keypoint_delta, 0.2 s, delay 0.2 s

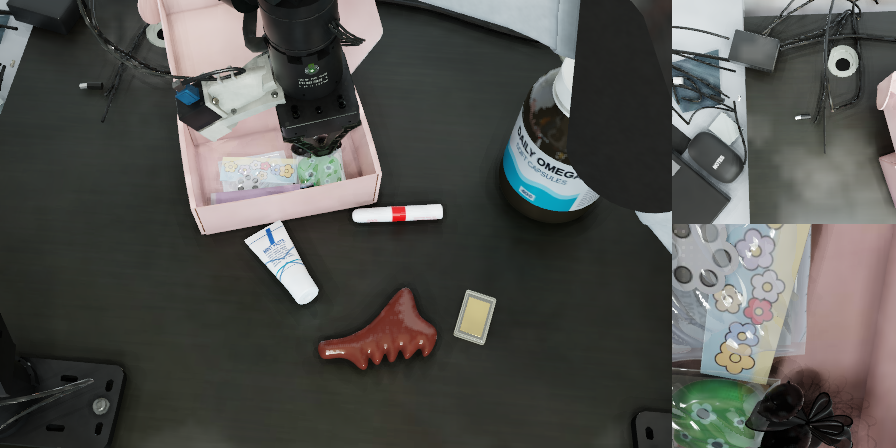R -19 515 369, 6 100 4, -22 -3 97, 39. L -298 258 400, 5 89 46, 100 -1 -9, 92. Camera 556, 0 89 46, 100 0 0

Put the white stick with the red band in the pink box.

R530430483471502508481500493 L500500500500500500500500500
